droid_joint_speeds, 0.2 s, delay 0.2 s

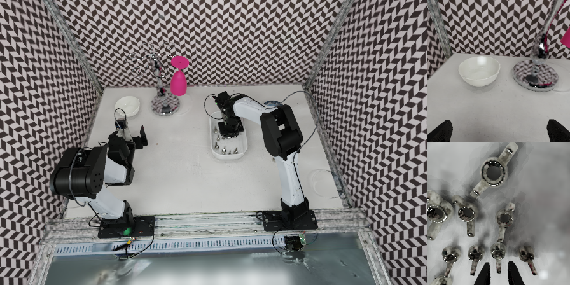R joints 28 126 94 -53 2 17, 388 -105 28, 9 2 -100, 19 -98 0, 19. L joints 0 91 13 68 -3 -2, 372 317 122, 98 6 -19, 7 -100 3, 91. Camera -184 -2 891, 53 -3 -85, -4 -100 1

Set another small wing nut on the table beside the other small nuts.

[-0.01, 0.00, -0.02, 0.02, 0.00, -0.02, 1.00, 0.00, 0.00, 0.00, 0.00, 0.00, 0.00, 0.00]
